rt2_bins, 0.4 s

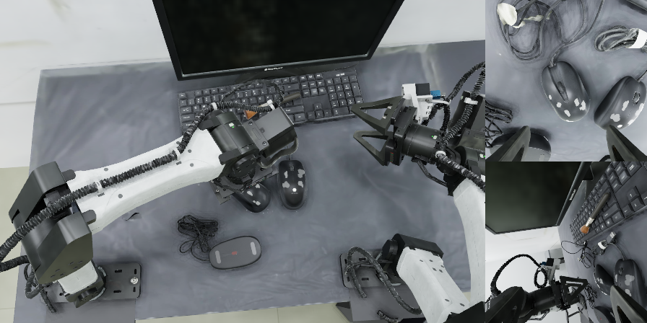R 254 -230 187, 52 77 -36, -21 -29 -93, 83. L 182 -13 90, 4 -8 -100, 42 -90 9, 75. Camera -16 -2 821, 31 -1 -95, -5 -100 0

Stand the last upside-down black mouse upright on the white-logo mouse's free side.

0 128 128 128 128 128 128 28 116 128 129 131 122 72 50
